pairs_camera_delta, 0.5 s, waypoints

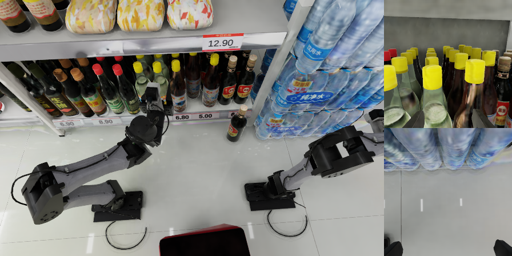R 593 55 764, -4 1 100, 100 -4 4, 92. L -102 -136 713, 11 -95 30, 99 10 -6, 50. Camera 787, 0 -47 -88

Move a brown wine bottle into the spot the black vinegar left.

R: position x=+0 y=+0 z=+0 rotation rx=+0.0 ry=+0.0 rz=+0.0 | L: position x=+184 y=-9 z=+4 rotation rx=+0.3 ry=-3.6 rz=-4.8 grip=+1
